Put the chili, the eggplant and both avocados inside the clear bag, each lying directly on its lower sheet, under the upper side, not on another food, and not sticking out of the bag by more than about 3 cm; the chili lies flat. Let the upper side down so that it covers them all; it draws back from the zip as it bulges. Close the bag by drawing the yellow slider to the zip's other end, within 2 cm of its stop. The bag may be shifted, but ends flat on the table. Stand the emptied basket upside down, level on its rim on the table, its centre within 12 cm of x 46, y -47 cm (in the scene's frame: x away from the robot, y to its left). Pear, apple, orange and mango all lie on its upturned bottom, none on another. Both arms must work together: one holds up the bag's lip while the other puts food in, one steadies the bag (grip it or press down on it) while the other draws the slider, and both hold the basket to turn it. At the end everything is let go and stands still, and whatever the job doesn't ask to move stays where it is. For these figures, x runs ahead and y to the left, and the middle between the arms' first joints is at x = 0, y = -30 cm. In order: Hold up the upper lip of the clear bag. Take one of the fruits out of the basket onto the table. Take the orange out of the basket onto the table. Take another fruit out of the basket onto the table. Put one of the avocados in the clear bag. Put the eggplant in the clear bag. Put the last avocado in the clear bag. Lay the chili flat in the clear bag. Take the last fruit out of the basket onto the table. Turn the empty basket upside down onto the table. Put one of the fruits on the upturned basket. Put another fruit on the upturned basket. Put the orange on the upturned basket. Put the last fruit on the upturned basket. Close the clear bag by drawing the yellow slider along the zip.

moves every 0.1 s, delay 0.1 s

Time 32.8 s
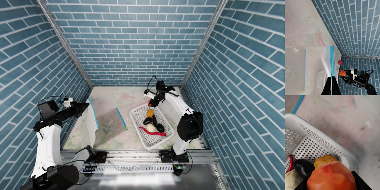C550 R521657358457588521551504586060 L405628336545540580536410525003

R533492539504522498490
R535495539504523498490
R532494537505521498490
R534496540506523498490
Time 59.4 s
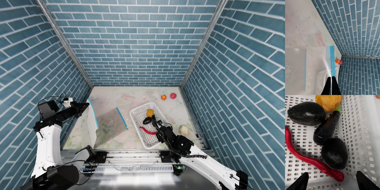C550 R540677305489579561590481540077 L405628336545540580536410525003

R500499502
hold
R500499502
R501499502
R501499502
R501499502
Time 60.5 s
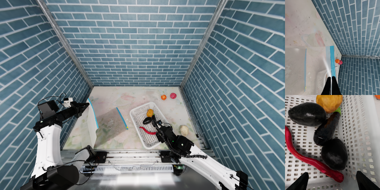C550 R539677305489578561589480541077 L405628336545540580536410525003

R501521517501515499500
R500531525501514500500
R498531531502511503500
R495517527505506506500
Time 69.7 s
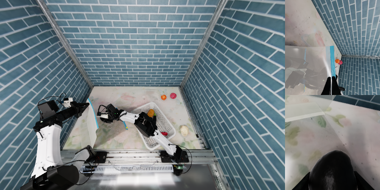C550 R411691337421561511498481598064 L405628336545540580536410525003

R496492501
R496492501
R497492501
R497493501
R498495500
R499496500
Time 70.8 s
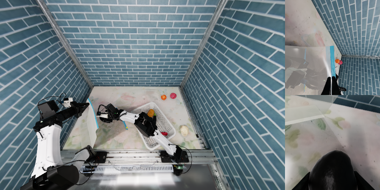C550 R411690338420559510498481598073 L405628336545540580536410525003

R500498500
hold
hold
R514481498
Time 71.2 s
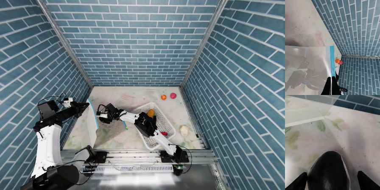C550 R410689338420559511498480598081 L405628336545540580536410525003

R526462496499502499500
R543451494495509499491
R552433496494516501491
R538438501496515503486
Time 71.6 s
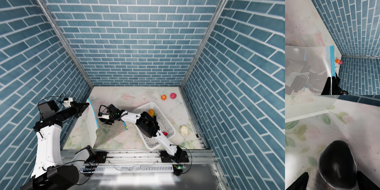C550 R419685333423563510501486599073 L405628336545540580536410525003

R541444505496519502491
R548459505493522499495
R558473501489524496493
R557469502490524497493
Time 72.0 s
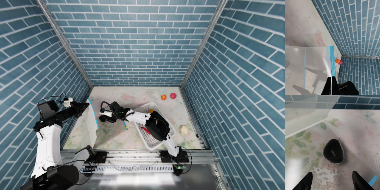C550 R428672332424562517515491598062 L405628336545540580536410525003

R551467504492522498500
R552474502492522498500
R555482500492522497500
R556489499491521496500
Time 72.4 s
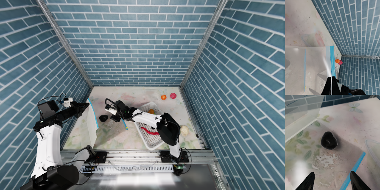C550 R441663331428564526533499594057 L405628336545540580536410525003

R557492499492521496500
R557493499492521496500
R558496498492521496500
R558497498492521496500
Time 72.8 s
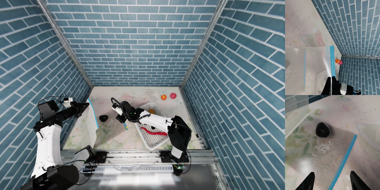C550 R455661329434569531549507587057 L405628336545540580536410525003

R559499498492521496500
R559500497492521496500
R559502496492521496500
R560503495492521496500
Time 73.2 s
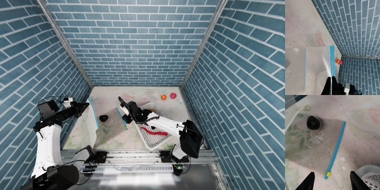C550 R469660328441573536563513577057 L405628336545540580536410525003

R559504495492520496500
R560507494491520495500
R560509493491520495500
R559511492491520494500
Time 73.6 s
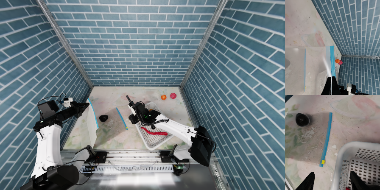C550 R485659326449577540577519561057 L405628336545540580536410525003

R559514491491520494500
R559515491491520494500
R559516491491520494500
R559516490491520494500
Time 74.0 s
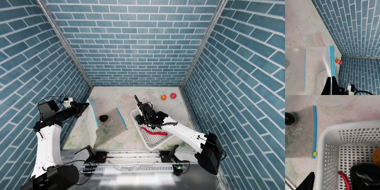C550 R497661325457580541585522547057 L405628336545540580536410525003

R559517489491519494500
R558518488490518494500
R558518487490518494500
R555518486490517494500
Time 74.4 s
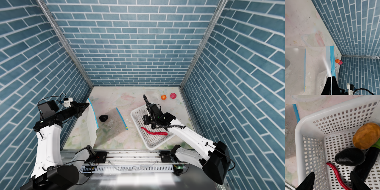C550 R511664324466584542593524529057 L405628336545540580536410525003

R549517484490515495500
R540516484491512495500
R533517486492509495500
R528518487492508496500
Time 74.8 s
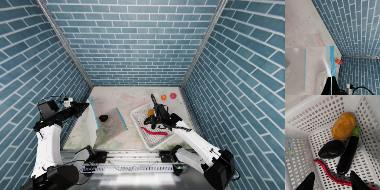C550 R523666323474587541596523513057 L405628336545540580536410525003

R526518488493507496500
R523516488494506497500
R520514488495504497500
R518513489495504497500
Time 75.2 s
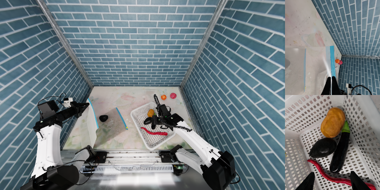C550 R529669323477589539597522506057 L405628336545540580536410525003

R517513489495504497500
R517513489495504497500
R517513488495503497500
R514512488496502497500
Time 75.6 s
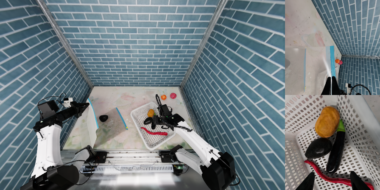C550 R531670323479590538597522502057 L405628336545540580536410525003

R511510488496501497500
R510509489497501497500
R509508489497501497500
R509508489497501497500
R509508489497500497500
R510508490497501497500
R510508489497501497500
R509508489497501497500
R509508489497500497500
R510508489497500497500
R510508489497501497500
R509508489497501497500
R509508489497501497500
R510508489497501497500
R510508490497501497500
R510508489497501497500
R509508489497500497500
R509508489497500497500
R510508489497500497500
R510508489497501497500
R510508489497501497500
R509508489497501497500
R510508489497501497500
R510508489497500497500
R504508483501506493495
R497508477505511489495
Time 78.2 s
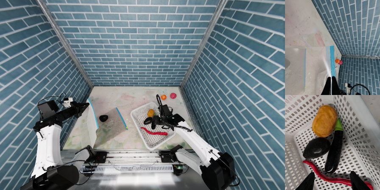C550 R532671322479590538597522500056 L405628336545540580536410525003

R493508473508516486500
R498507477511522484500
R507511482513527482500
R511515485515530481500
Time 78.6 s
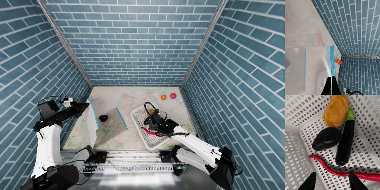C550 R522672313487589544599515498053 L405628336545540580536410525003

R517520494515528482500
R520520503516526485500
R527522514514520490500
R531527519511513492500
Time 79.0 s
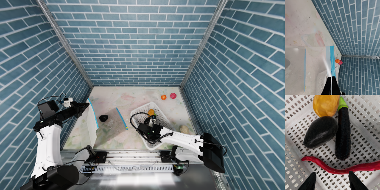C550 R519680309509586551598502479053 L405628336545540580536410525003

R531531524509507494500
R528532528507504494500
R520526526506501493500
R515519521505499494500
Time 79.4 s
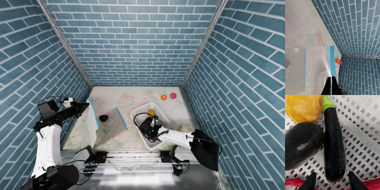C550 R525690315515583553595503469053 L405628336545540580536410525003

R512509513504498494500
R514504506503498493500
R515502502502499493500
R517503499501499492500
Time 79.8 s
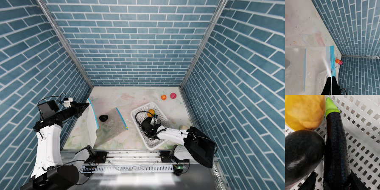C550 R524693320513582556595505470053 L405628336545540580536410525003

R518504498501500491460
R519504497500500491460
R520504496500501491461
R520504496500501491461
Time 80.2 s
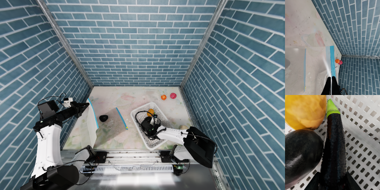C550 R523693321512581557595506471040 L405628336545540580536410525003

R520504496500501491461
R518485483500501491490
R516467471500501491490
R517449470501496492490
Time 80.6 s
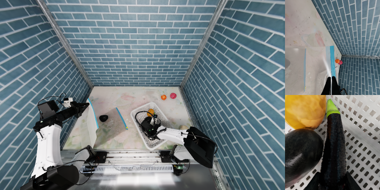C550 R523691317512582556596504473040 L405628336545540580536410525003

R520439478503492493490
R528440488503487491490
R531446492502482488490
R527466494501484486490
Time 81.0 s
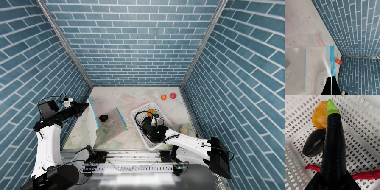C550 R522673313502580560598511482039 L405628336545540580536410525003

R523486495499489486490
R519501495498494487490
R517504496498497489490
R515502498499499491490
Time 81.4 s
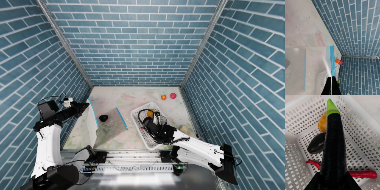C550 R524666312499579561599507492039 L405628336545540580536410525003

R514502498500500492490
R513501499500500493490
R513500499500500494490
R513500499501500494490
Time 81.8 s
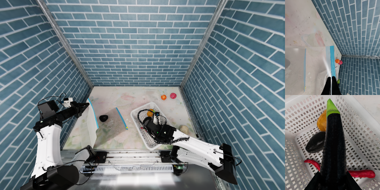C550 R525667312500580560600505493039 L405628336545540580536410525003

R513500499501500494490
R513500499501500494490
R514500500501500494490
R513500500501500494490
R513500499501500494490
R513500499501500494490
R513500499501500494490
R513500499501501494490
R513500500501501494490
R514500500501501494490
R514500500501501494490
R513500499501501494490
R513500499501501494490
R513500500501501494490
R514500500501501494490
R514500500501501494490
R510487499501493494490
R506474499502485495490
R495468498502478496490
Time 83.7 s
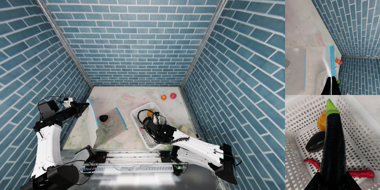C550 R524665312498580560600504498039 L405628336545540580536410525003

R486468497503474496490
R475483494502473494490
R468493493501474493490
R472499495501479494490
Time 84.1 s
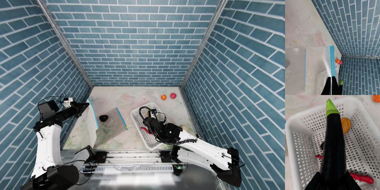C550 R518657311484579559598505519039 L405628336545540580536410525003

R469497497502480496490
R466495498504480499490
R467493498504482500490
R463494498504481500490
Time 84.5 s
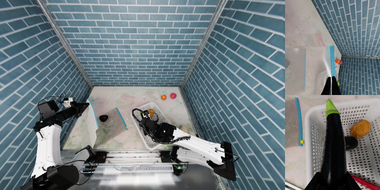C550 R507658309475580554592503539039 L405628336545540580536410525003

R461493498504481500490
R465493499504482501490
R463493498504481501490
R461493498504480501490
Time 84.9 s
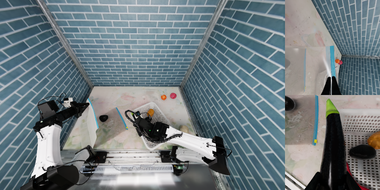C550 R495659308465580549584503555039 L405628336545540580536410525003

R464492498504482501490
R462494497504481502490
R461496497504479502490
R465495498504481502490
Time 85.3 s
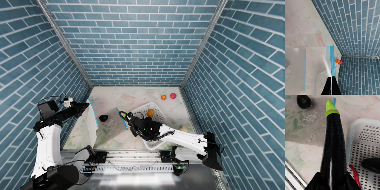C550 R483659307457580542573503568039 L405628336545540580536410525003

R463500497504480502490
R461502496504479502490
R467502497504481502490
R466506497504480502490
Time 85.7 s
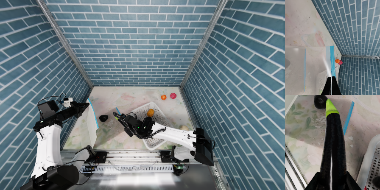C550 R472662306449580533559504581039 L405628336545540580536410525003

R465509496505479503490
R468507498505481503490
R466511498504480503490
R465511497504479504490
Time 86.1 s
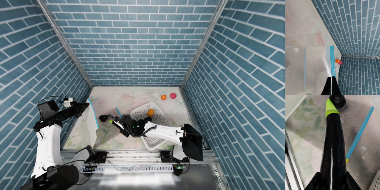C550 R463669305445580525544503590039 L405628336545540580536410525003

R468508498504481505490
R468511498504480504490
R466513498504479504490
R468509500504481504490
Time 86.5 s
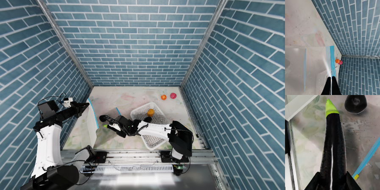C550 R452676304439579513525503597039 L405628336545540580536410525003

R468513499504480504490
R470513498503479504490
R471511498503481504490
R478514499503485503490
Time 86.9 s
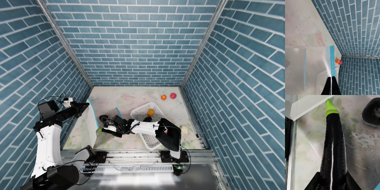C550 R443682303437578503509503600039 L405628336545540580536410525003

R486513500503489502490
R490512502502492502490
R492510503502494502490
R493508503502496502490
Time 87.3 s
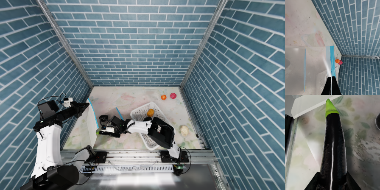C550 R438688302436577497499503600039 L405628336545540580536410525003

R496506504502497502490
R497504504502498502490
R498504504502498502490
R499506503
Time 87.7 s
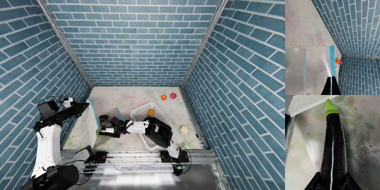C550 R436691302436576497497502600039 L405628336545540580536410525003

R501509503
R503508502
R504506501
R505504501
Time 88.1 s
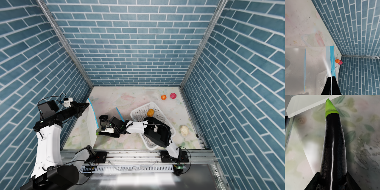C550 R435692303434575497497501600039 L405628336545540580536410525003

R506505501
R506505501
R506505501
R507505501
R507505501
R506505501
R506505500
R506505500
R506505501
R507505501
R507505501
R506505501
R506505501
R506505501
R506505501
R506505501
R506505500
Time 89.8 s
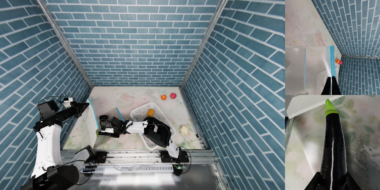C550 R434692303434575497496500600039 L405628336545540580536410525003

R506505500
R506505500
R505504499
R504504499
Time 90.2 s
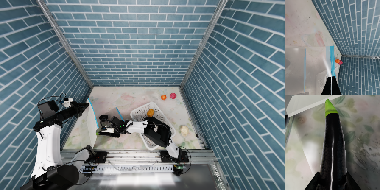C550 R435692303434575497495500600039 L405628336545540580536410525003

R504503499
R504503499
R504503499499500499518
R504503499499500499518
R504503499499500499516
R504503500
R504503500
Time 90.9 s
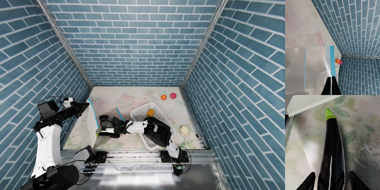C550 R435692303434575496495500600056 L405628336545540580536410525003

R503503500
R511482501500500498500
R519462503501499498500
R533446508503495497513
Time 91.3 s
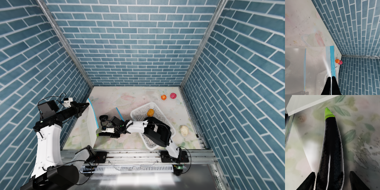C550 R436692303435576496495501600056 L405628336545540580536410525003

R542430512506492498513
R547427514507489497516
R550434512507488495510
R550450508506487494511
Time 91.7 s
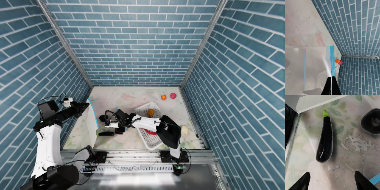C550 R448676309437578497490496599074 L405628336545540580536410525003

R551464504505487493506
R548473501504488493500
R546478502504488494500
R546480503505489496500
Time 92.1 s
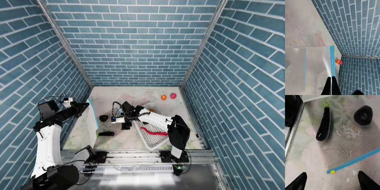C550 R461667314443582495481492598083 L405628336545540580536410525003

R547480504505489497500
R549483504505489497500
R551490502504488496500
R552496500503488495500
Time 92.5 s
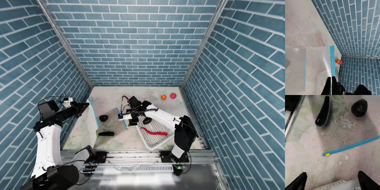C550 R474662320445583497473486595083 L405628336545540580536410525003

R538498494501490495500
R538497493501490496500
R540496495501490496500
R547495497502490496500
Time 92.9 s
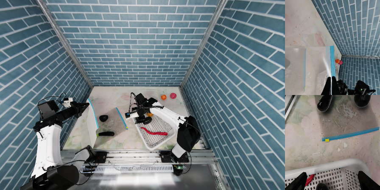C550 R485663323448585496466484592083 L405628336545540580536410525003

R538494496501492496500
R537498493501491496500
R539501492500490496500
R545503496501490495500
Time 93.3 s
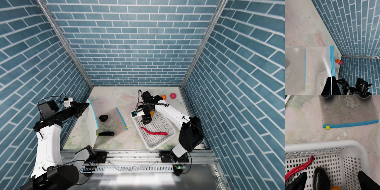C550 R496663327450587497460480589083 L405628336545540580536410525003

R548508497501490495500
R543512495501489495500
R539514492501488495500
R531511491500490496500
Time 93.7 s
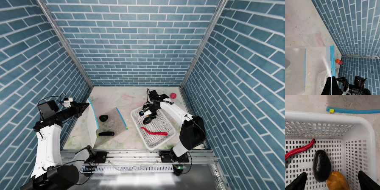C550 R509667332453588497454478586083 L405628336545540580536410525003

R524512490500491496500
R519514489499493496500
R516515489498494495500
R515513491498496496500
